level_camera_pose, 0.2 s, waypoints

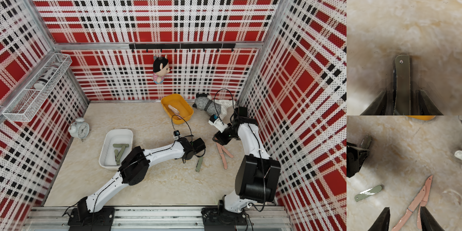R 233 745 467, -35 87 34, 71 1 70, 42. L 28 881 464, -21 81 56, 94 1 34, 42. Camera 902, 0 77 64, 100 0 0
R558686367465587534571501570042 L507720366479581556594501534042

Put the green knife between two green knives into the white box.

R558686367465587534571501571042 L507722367480581554595501533042
